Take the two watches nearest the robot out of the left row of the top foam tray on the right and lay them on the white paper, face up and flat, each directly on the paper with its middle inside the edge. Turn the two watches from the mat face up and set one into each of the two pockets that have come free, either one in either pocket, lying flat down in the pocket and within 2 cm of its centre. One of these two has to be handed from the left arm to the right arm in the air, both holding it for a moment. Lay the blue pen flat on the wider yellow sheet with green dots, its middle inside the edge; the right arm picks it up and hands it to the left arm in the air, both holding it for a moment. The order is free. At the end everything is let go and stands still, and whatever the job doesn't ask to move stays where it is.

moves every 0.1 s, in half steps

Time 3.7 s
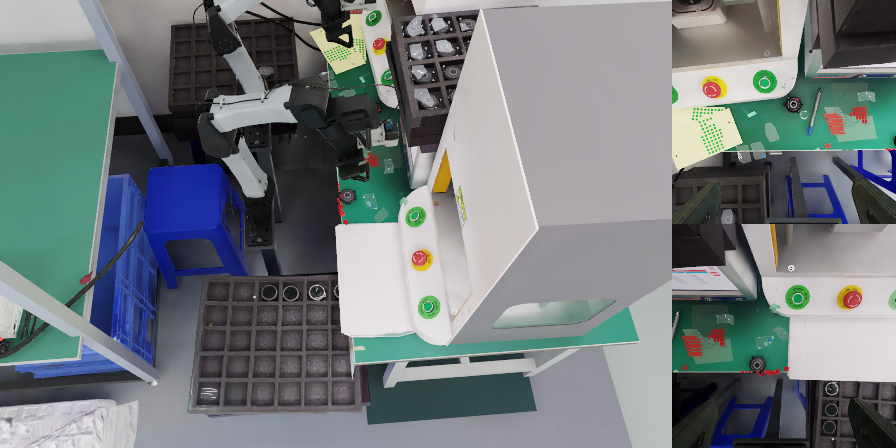C564 R515768417544590504509500400093 L507768517547588504507501400092

R499510516500502500460 L501514506496500500466
R495520534500502500460 L503528510490498501466
R491532555500504498460 L505534512484498501483
R487532563501510494477 L505530508480500498500
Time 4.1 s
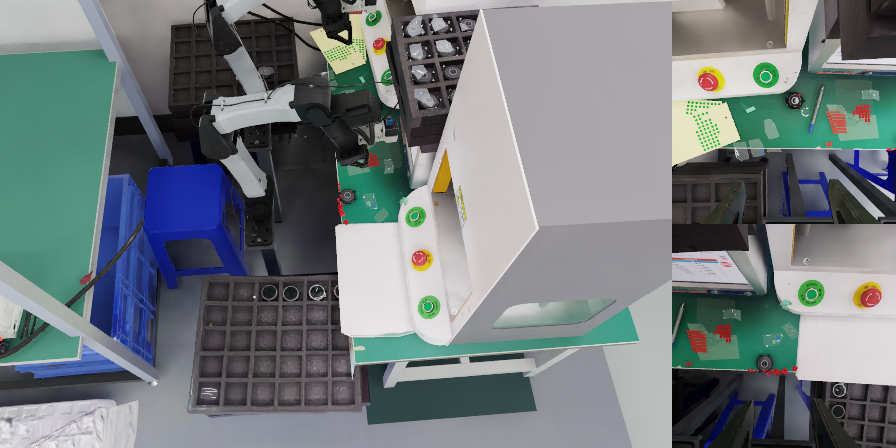C564 R515774425542591506513500401037 L507773520544590502511497401058

R486522549501514494489 L508522503482502496500
R488522545501518494500 L508520501482504495500
R492528549499518494500 L510520501482504495500
R489536559498516496500 L510522503480504496500
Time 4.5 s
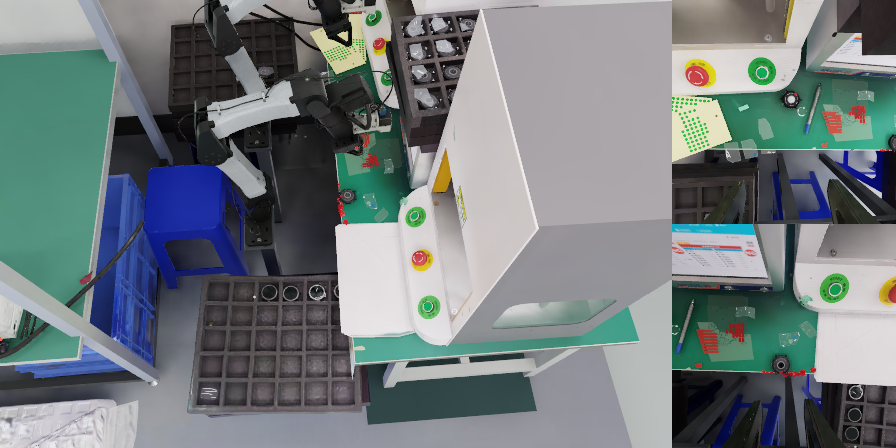C564 R513780436542591505512500401031 L507777521544590496512489401058

R493524540501516494500 L510516499484504497500
R495522538501518494500 L510518499484504497500
R494524546501518492500 L510518501482504495500
R491530559501516492500 L510522503482502495500
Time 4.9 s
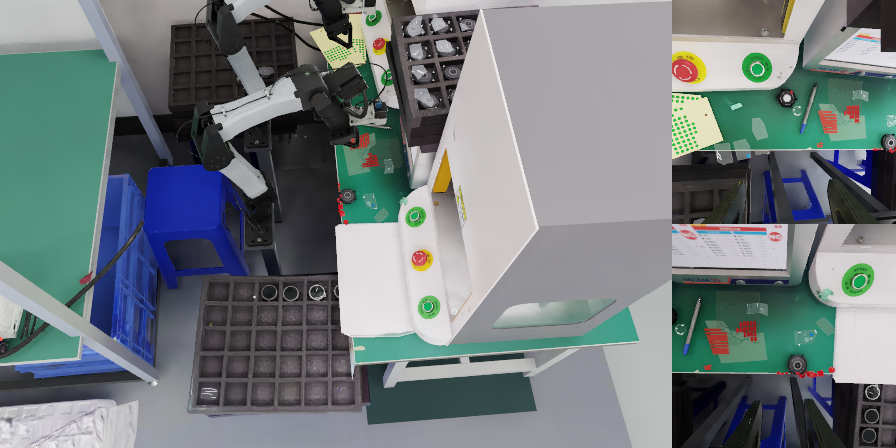C564 R511786446542591503510499401031 L507781523544589490513482402058

R494522542501516494500 L510516501484502495500
R499524540501518494500 L510516499484504497500
R502532548501518494500 L510516501482502495500
R497544562498516496500 L512522503480502496500
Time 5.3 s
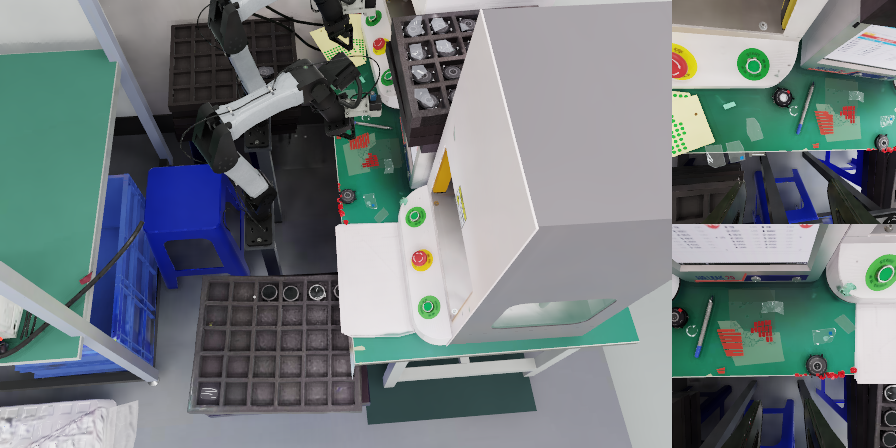C564 R509791455543590503508499400031 L507784524543589484514475404058

R498534544498516496500 L510516501484502495500
R500532544499516494500 L512514501484504495500
R502532550501516492500 L510516503484502495500
R499542562501514494500 L510520505482502495500
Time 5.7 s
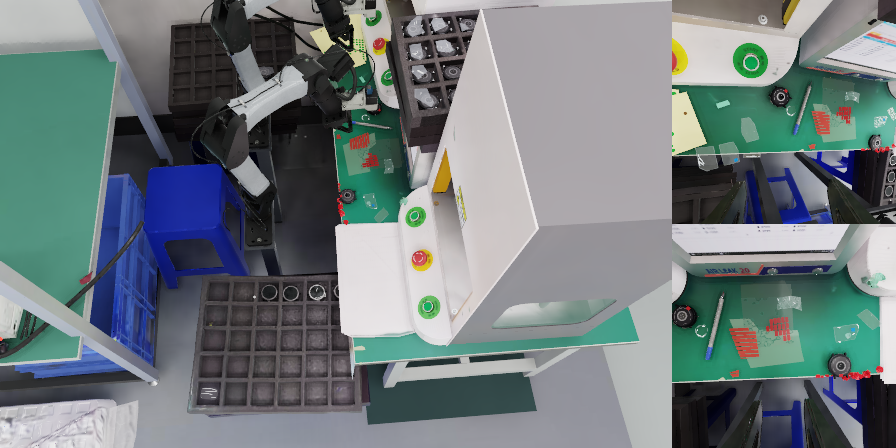C564 R508798465544590501505499400031 L508787525543588478515469406058

R498534544498514496500 L510516501484502495500
R500534544499514494500 L510514501484502495500
R504534552501514492500 L512516503482502495500
R501544562501512494500 L512522505480502494500
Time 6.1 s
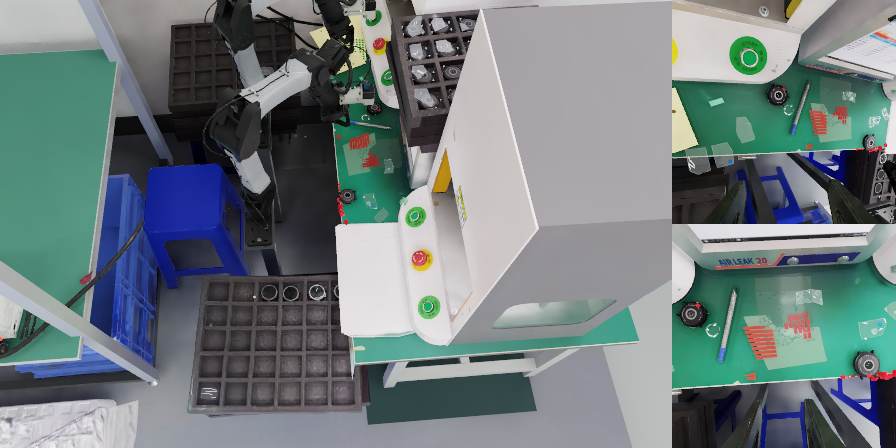C564 R507803473544590500503498400031 L508790526543586473516464408058

R502534544499512494500 L510516503485502493500
R504532545501514494500 L510518503483502493500
R510534553503514492500 L512520505481500492500
R510530553503512492500 L512520505480500494500
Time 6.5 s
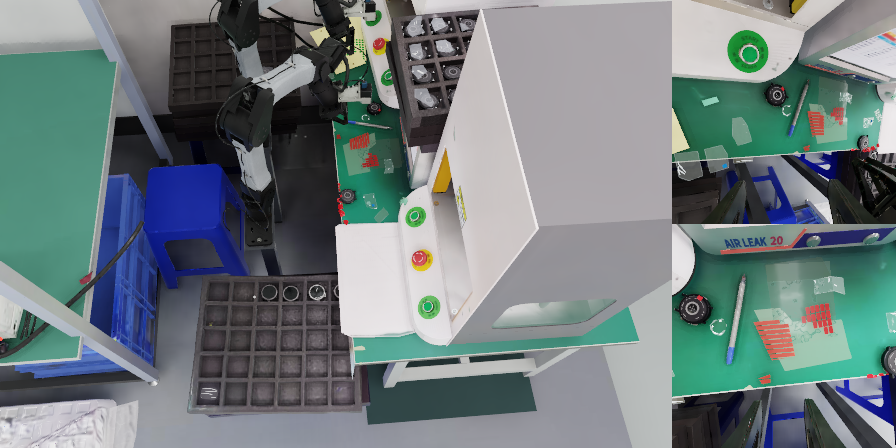C564 R505813482543590496500496400031 L508795528542584466518456412058

R513528555503512490500 L511526507478500494500
R519522562505512488500 L511526509476500494500
R523522564507512487500 L513534511472500494500
R523524558507512489500 L513536509472500494500
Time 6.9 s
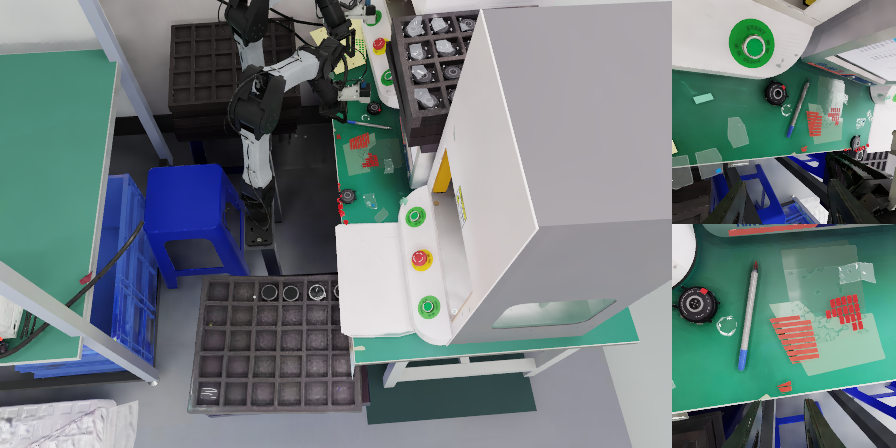C564 R506822490543590493496494400031 L509801530542581458521446418058

R526518548507512489500 L513532509471500492500
R528512545507512489500 L513528509473498490500
R529508539505512488500 L513524509471498490500
R529508537505512488500 L511522507471498492500
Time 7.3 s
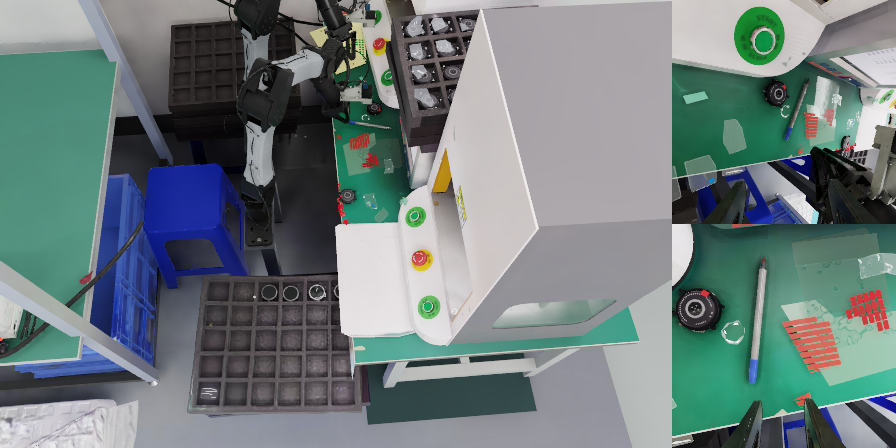C564 R508827494543590491492494401031 L509807532542575448523436427058

R529506533505512488500 L512518505471498492500
R528504530505510488500 L512514505473498492500
R530504527507510487500 L513510507473496490500
R532504525507510487500 L517510511473496490500
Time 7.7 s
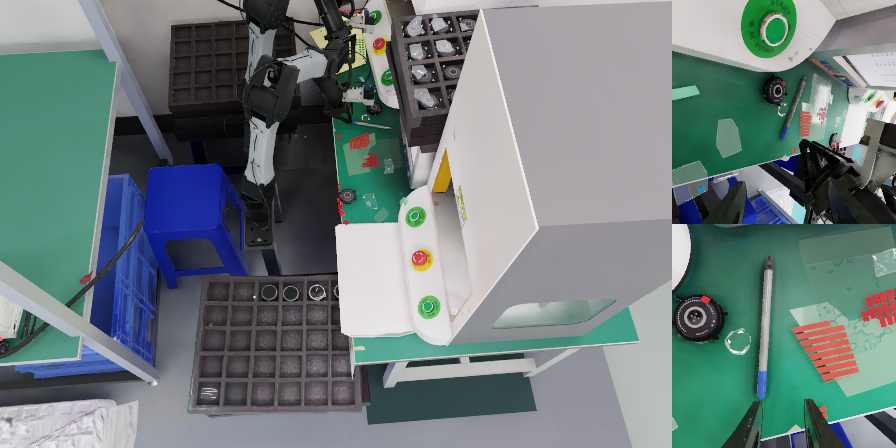C564 R510831497544589490488495401031 L509813533541567438526426437058

R530504521505510488500 L517506513475496488500
R531502517503508490500 L519500516481496486500
R531498517505508490500 L521496518485496485500
R533494517505506490500 L521494518487496487500
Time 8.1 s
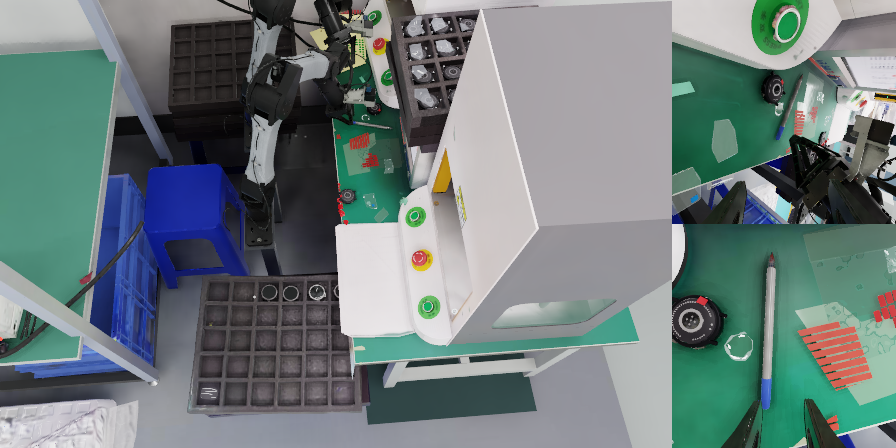C564 R511834498544589489487494401031 L509816533542560431527420446058

R535496515505506490500 L519498518489496487500
R537498513505506490500 L519498518491494487500
R533496511505506490500 L517494515493494487500
R529492510503504490500 L517490513495496490500
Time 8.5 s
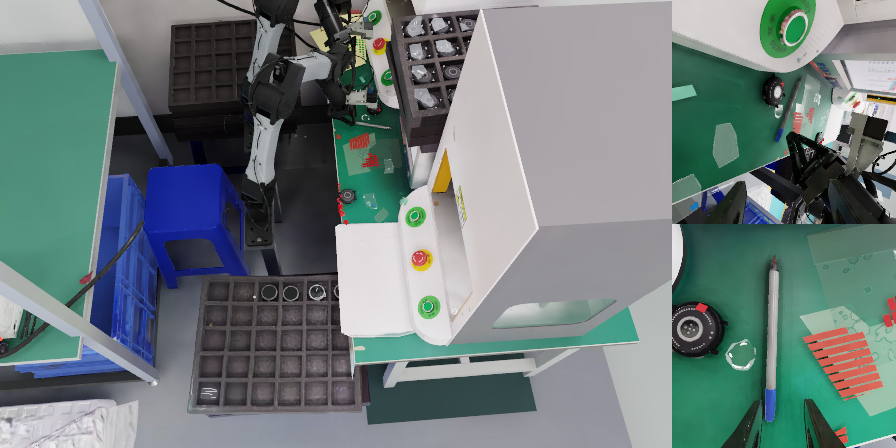C564 R512836498544589489486495401031 L509818534543556429527417450058

R525488510503504490500 L515488513497496490500
R523486508503504490500 L515488513499496490500
R523486510503504490500 L515488511499496490500
R523486510503504490500 L515488511499496490500
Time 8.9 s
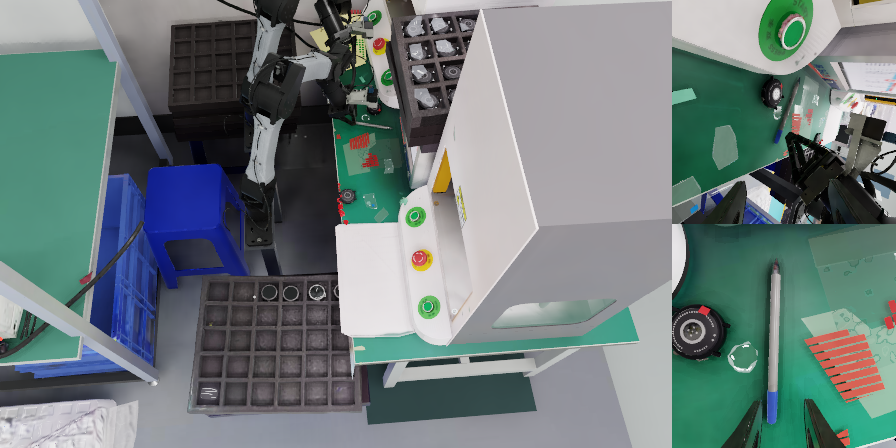C564 R513835499545589490485496401031 L510817535544555429526417451058

R521488508503504492500 L511490509499496492500
R514492503 L507494507
R508496501 L504496502
hold
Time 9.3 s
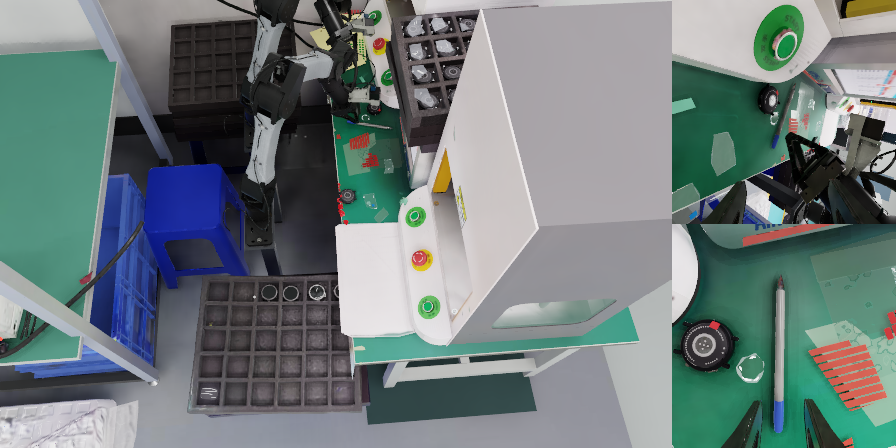C564 R515834499548587490484497401031 L511816536547553429524416452058

hold
hold
hold
R500506502
R500512504
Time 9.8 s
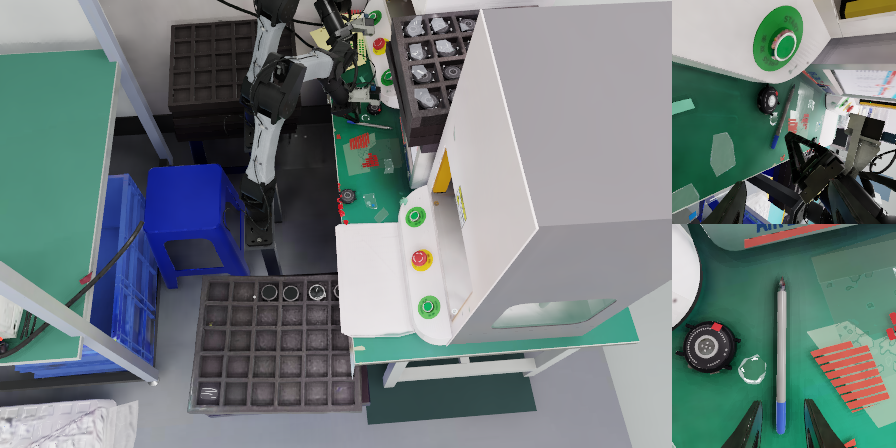C564 R516834500548587490484498401031 L511816536547553429524416452058

R500514502
R498518500
R498518500500502502500
R496518498
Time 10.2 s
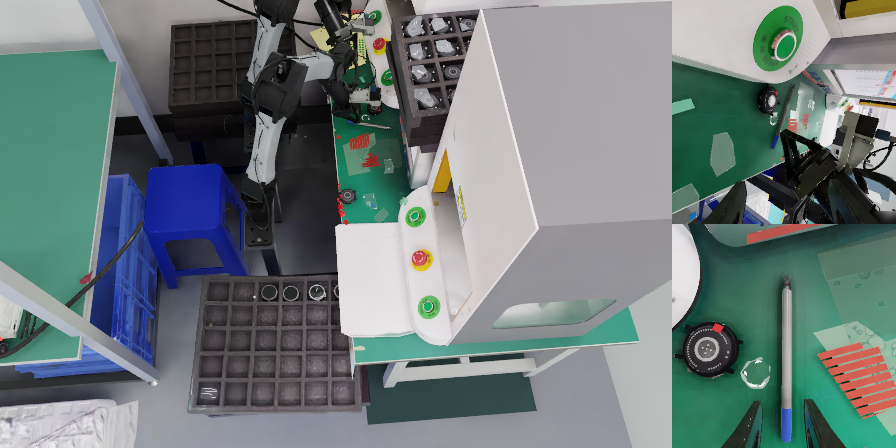C564 R516836501548587490483498401031 L511816536547553429524416452058

R494520496496500504500
R494520496
R496516498
R496516498
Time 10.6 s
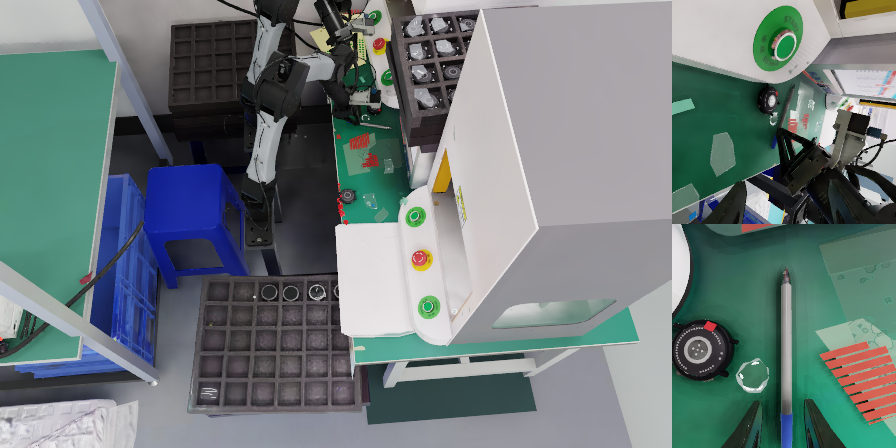C564 R516839501548587489483497402031 L511816536547553429524416452058

R494516496496500504500
R495516494
R494516496
R494512496
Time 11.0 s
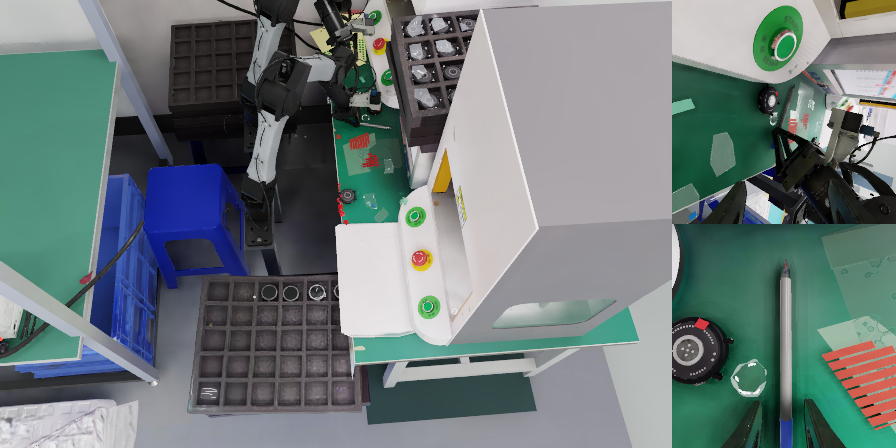C564 R516841500547587488483496402031 L511816536547553429524416452058

R494510498
R494512498
R494514496496500504500
R494514496
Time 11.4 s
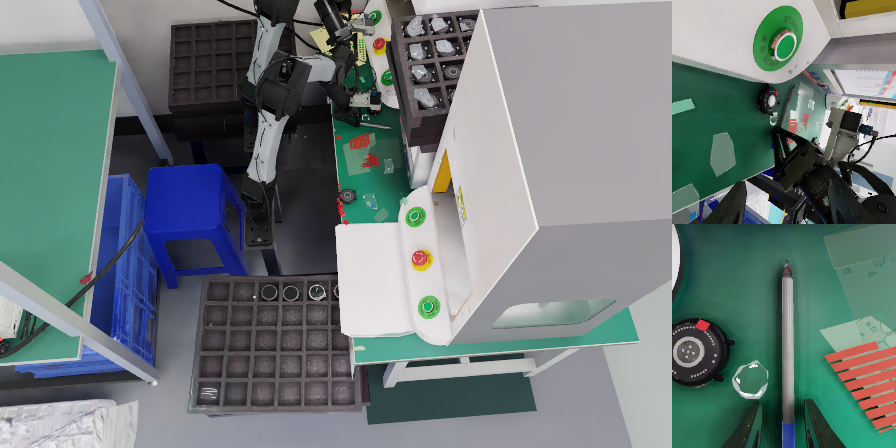C564 R516841501547587488482497402031 L511816536547553429524416452058

R492512495
R500500500500500500500
R500500500
hold
hold
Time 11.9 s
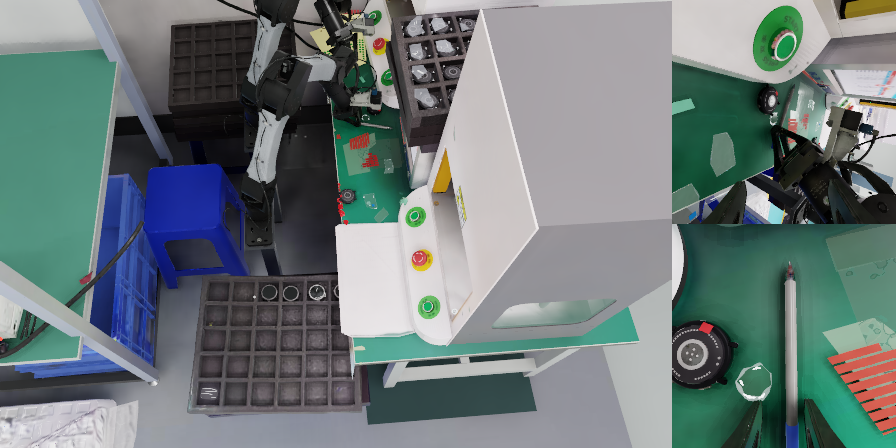C564 R517841501548587488482497402031 L511816536547553429524416452058

R498500500500500500469
R498502500500500500469
R498502500500500500491
R498502500500500502494
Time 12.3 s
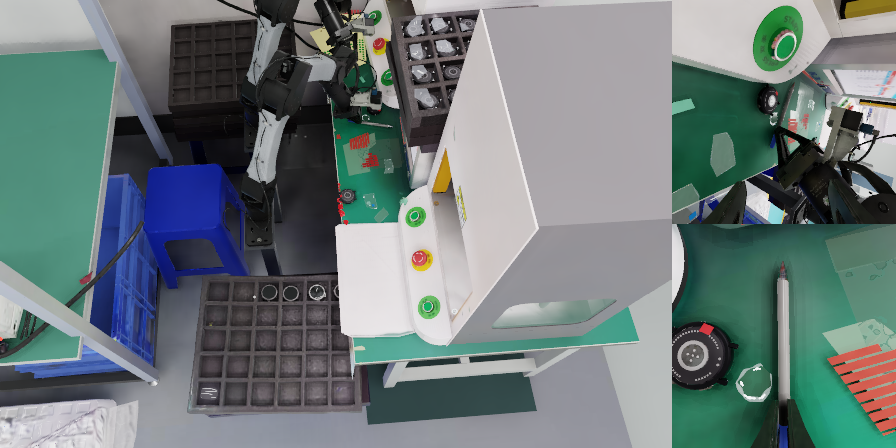C564 R517841501548587488482497402008 L511816536547553429524416452058

R498502500500500502494
R498502500500500502494
R498488500502500500494
R498472500504500498494
R490452497504492498494 L502500480
R482432495504486498494 L503500462
R473422492504474496494 L502498434
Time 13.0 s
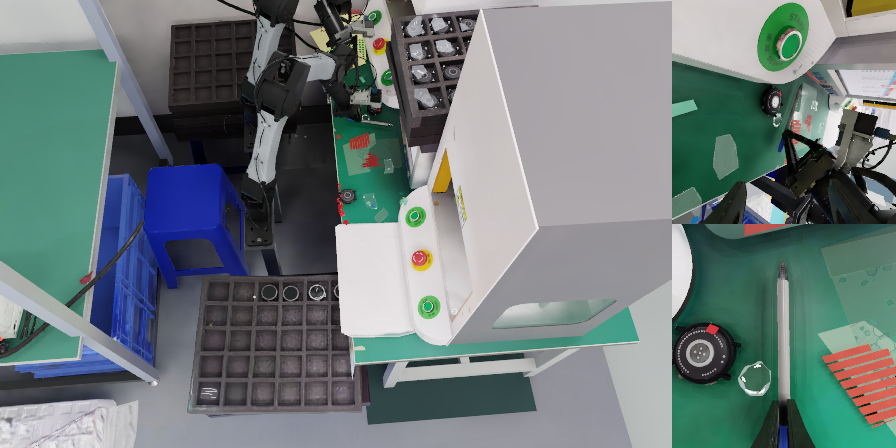C564 R517837501549587490484498401008 L511818534547554430524416451058

R461426487504464496494 L505490414
R453450482500458498494 L507484412
R449466484498456500494 L509486418492496501500
R447476487496452502494 L508488430490496503500
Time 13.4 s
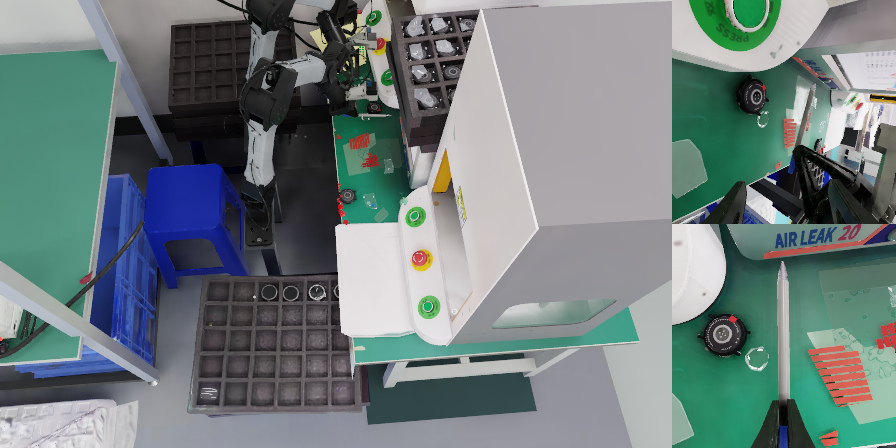C564 R513829498552585500499501400008 L513818522546557431522418447058

R449478490498452502494 L508490434488494503500
R453478490498452500494 L507492444490494503500
R455480490498450500494 L505492446488496503500
R453484492498450500494 L506494454490496503500
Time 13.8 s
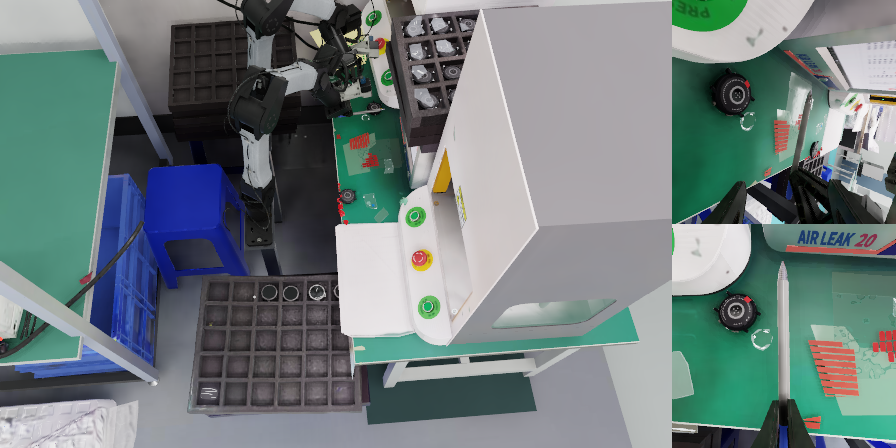C564 R509826497552584511519501402008 L514819515546557431523418448058

R453486492498450502494 L506496456490496501500
R453488490498450502494 L506496458490496501500
R455488490498450500494 L504496458490498501500
R462492493498462500494 L501494468490498501500
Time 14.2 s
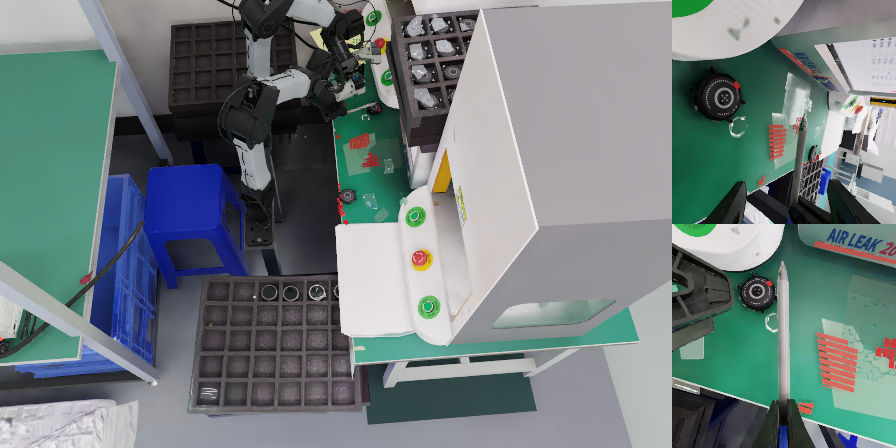C564 R504824496550584521538501408008 L516820510546556432524418448058

R464492493498468502494 L501494470492498501500
R464494493498472502494 L502496472492500499500
R465494491500474502494 L503496470492500499500
R470496493500480502494 L503498470492500499500
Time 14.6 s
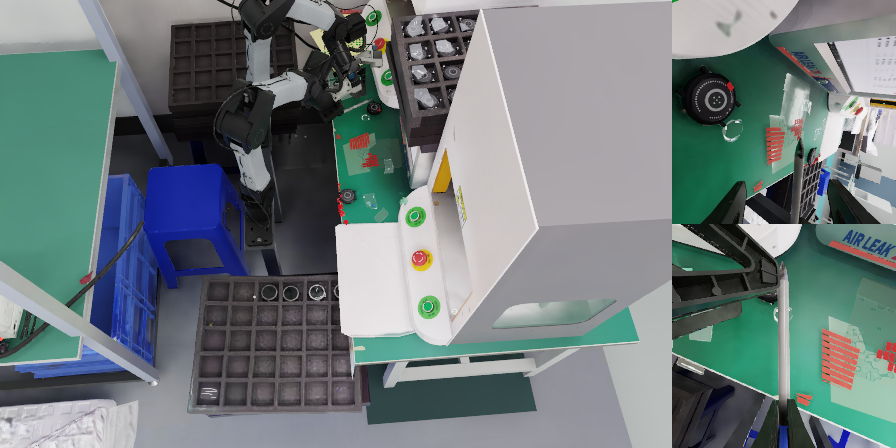C564 R502822495547584525547500412008 L517821508546556432525418449058

R474498494502486502494 L503498470492500501500
R478500496502488502494 L503498470492500499500
R478500494502490502494 L500496476494500499500
R480500496502492502494 L496494480492500501500
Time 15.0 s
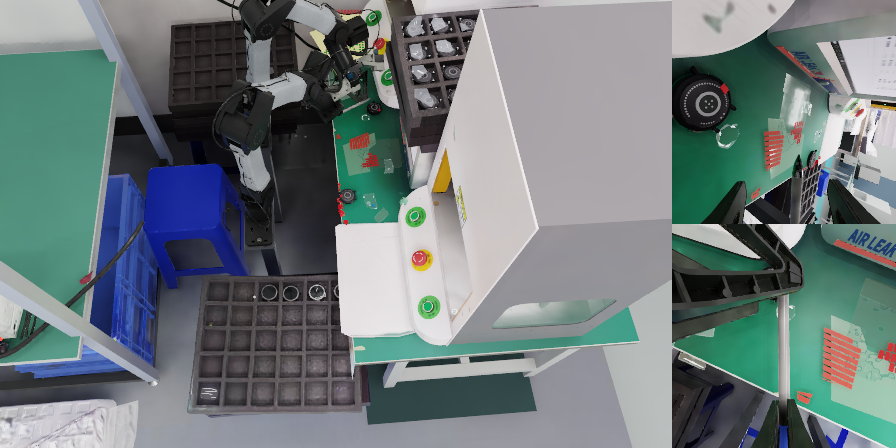C564 R501822495547585526549500413008 L518823506546556432525418449058

R480500496502492502494 L495490484494500499500
R486498497502494500494 L495490486
R490500499 L495492486
R494500499 L495492486494502498500
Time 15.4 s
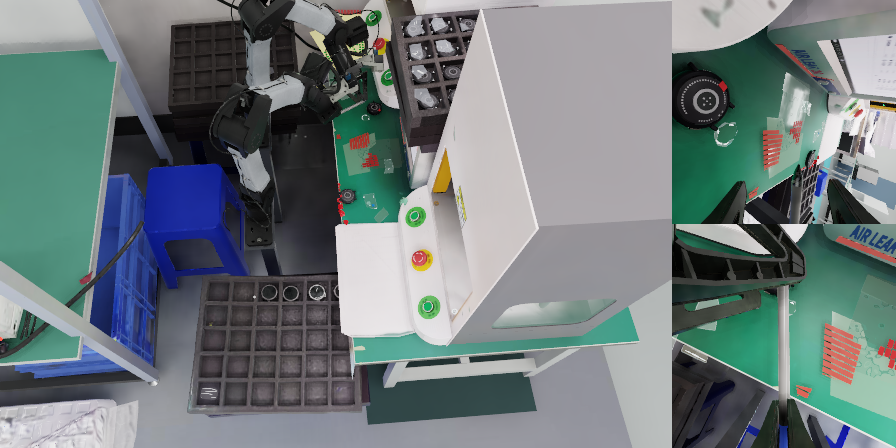C564 R500822494546584528551501414008 L518822506546556431526417450058

R496502502 L497492488
L499494492
L499496494
hold
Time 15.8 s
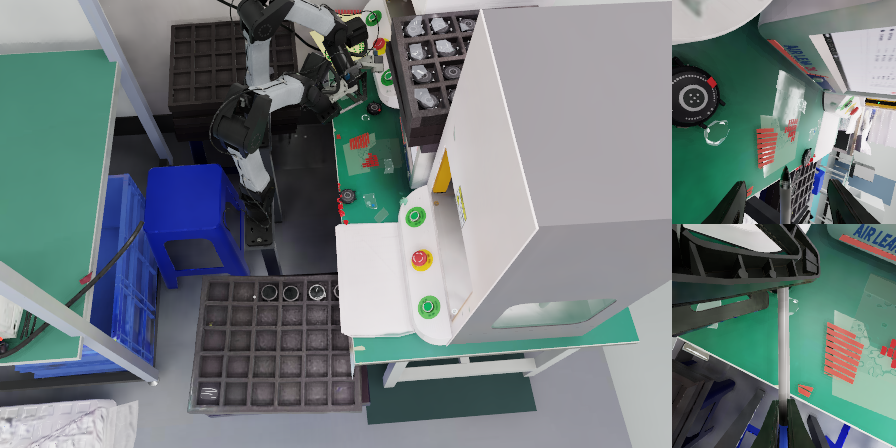C564 R499822494546584528552501414008 L518822504546554430525416452058

hold
hold
hold
L502504500502500500472
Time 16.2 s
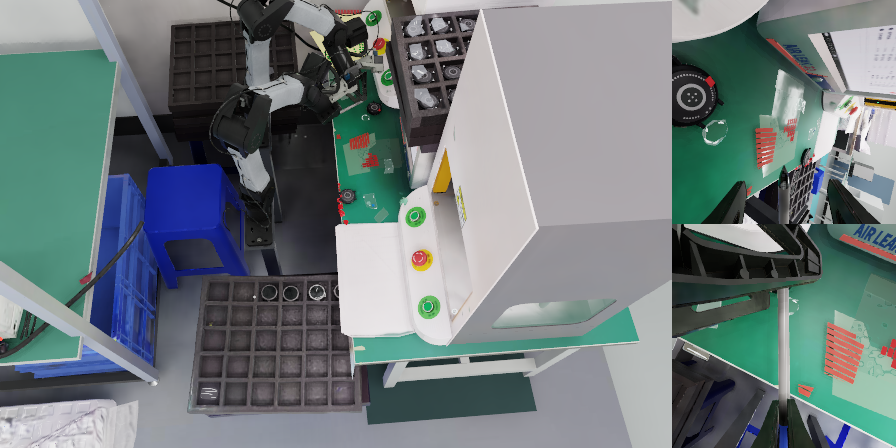C564 R499822494546584528552501414008 L518821504547554430525416452051

L504508498502500500472
L502508498500500500460
L500508498500500502469
L500506500500500502487
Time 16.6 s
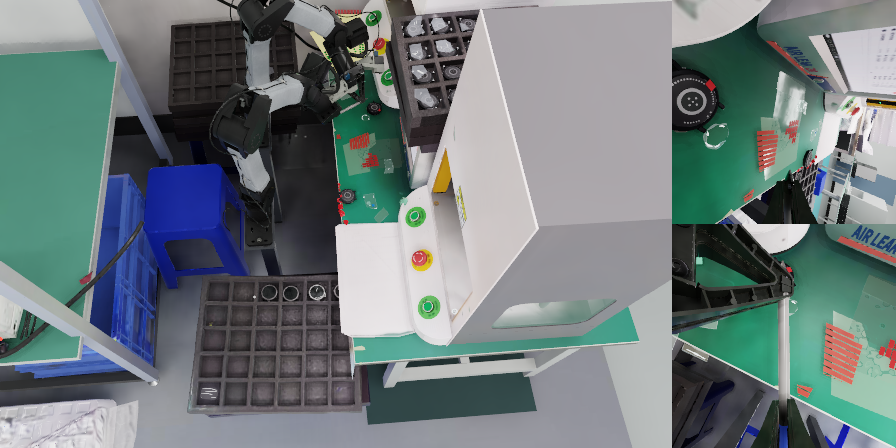C564 R500822494546584528552500414008 L518822504547554430524416451007

L498504500498500502494
L498504498498500502494
L500504498498500502494
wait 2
R500500502500500502540
R500500502500500502540
R485490491499504506531 L511496513501494508494
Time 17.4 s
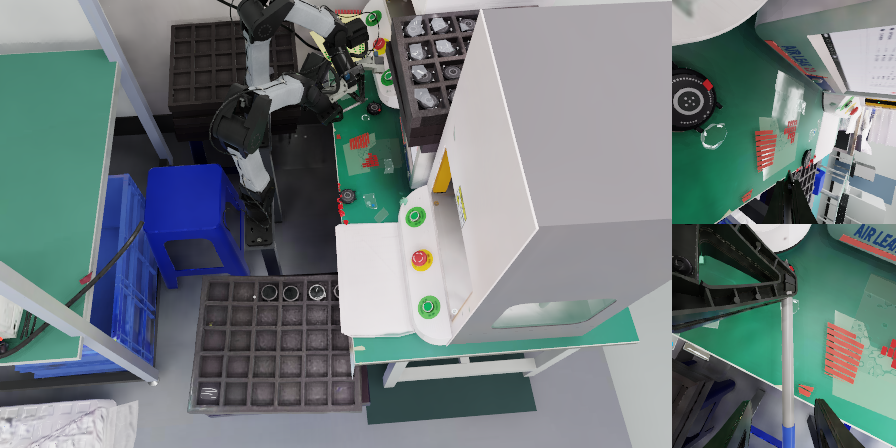C564 R499823494545585528552501415047 L518822504547554430524416452007

R474480480499510508508 L524490528505486512494
R463470461503516510500 L527484558508478519494
R462462449509522511500 L527482583514474523494
R470470451509522511500 L521490582514476521494
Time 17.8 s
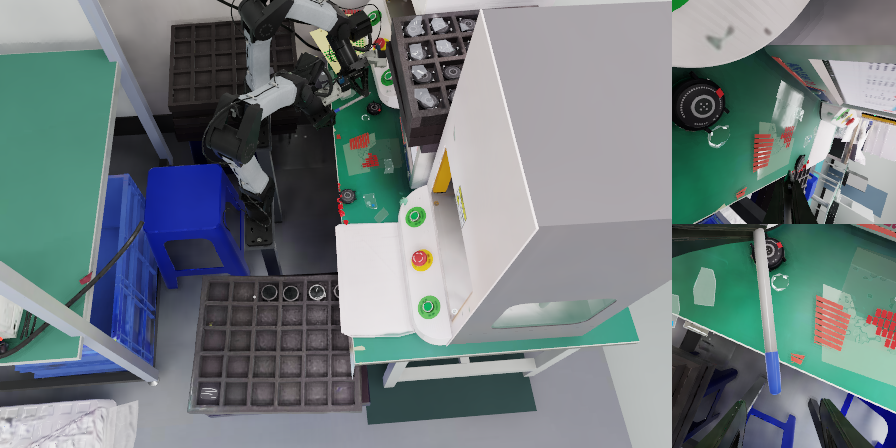C564 R493818487542587525547503412053 L521819509548558434535418454007

R473490442505522512500 L506500593516476519494
R472504431503520514500 L492506600516476521494
R469506417501522514500 L485506609516476521494
R481502436503518510500 L490504590517482515494
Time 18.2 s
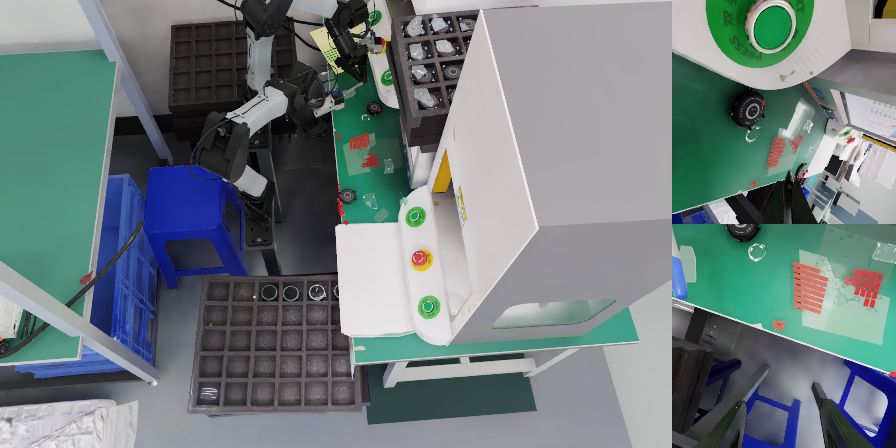C564 R487817477538590523541507409053 L520818521549564441550424458007

R487504435503520510500 L484506589519484514494
R484510424501520512500 L476508592519484516494
R479512412501522514500 L469508606521482518494
R485508435501516510500 L476508588519488514494
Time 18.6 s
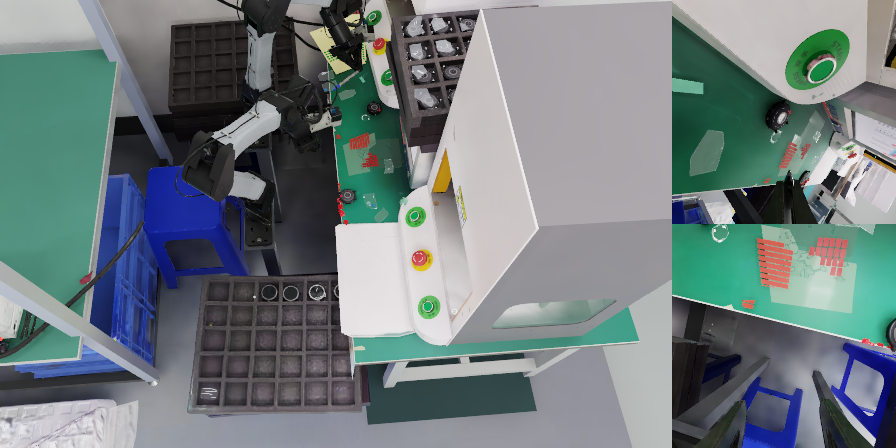C564 R484818465535591522532510406053 L516819532549570448560430462007

R485508437501516512500 L475508586519488516494
R480512426499516514500 L470510590519488518494
R475514414499518514500 L465510603518484520494
R481510438501512510500 L471510586519488516494
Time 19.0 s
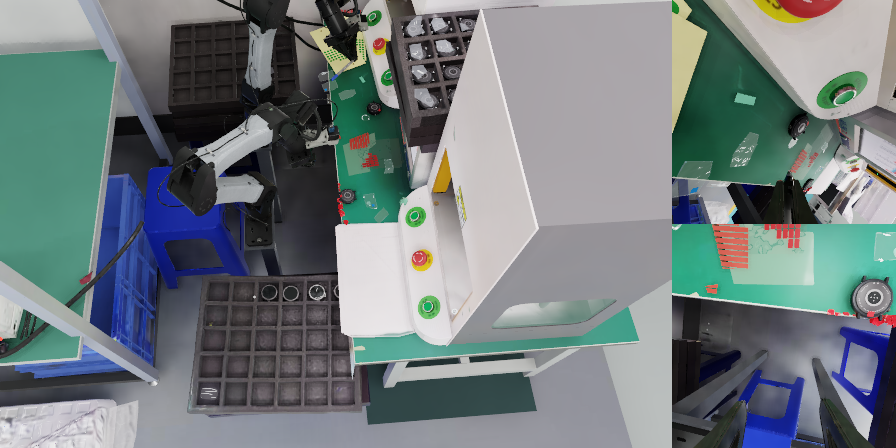C564 R481818453532593519522513403053 L513820543548575454568436465007

R481510440501510512500 L471512578519488518494
R478512432499510514500 L472512576516488519494
R473514419499510516500 L469514586516482523494
R479510444499504510500 L472512574514484521494
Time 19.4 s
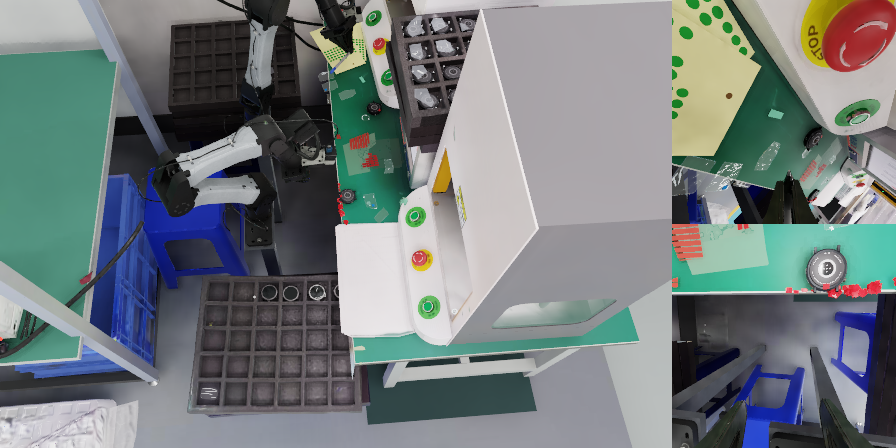C564 R478819441529594517510514402053 L510821552545580461574442467007

R478508446501500510500 L472514566514482523494
R473512438501502514500 L475514564514482523494
R470512425501504514500 L472516570514478525494
R476508450503494510500 L475514562512480523494
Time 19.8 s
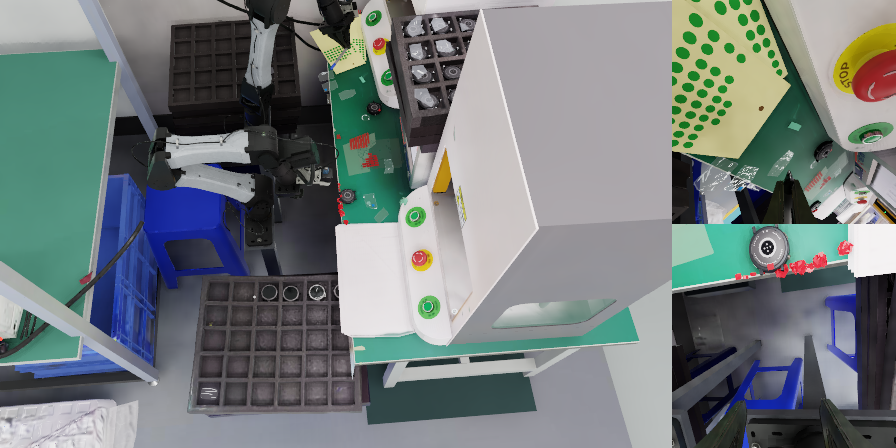C564 R474820428524596513497514401053 L508823558541585467581449471007

R478508452503488508500 L475514558512480523494
R474510446505490510500 L477516558512478525494
R481510462503488508500 L480512552512482521494
R491504489504480502500 L482508543511486515494
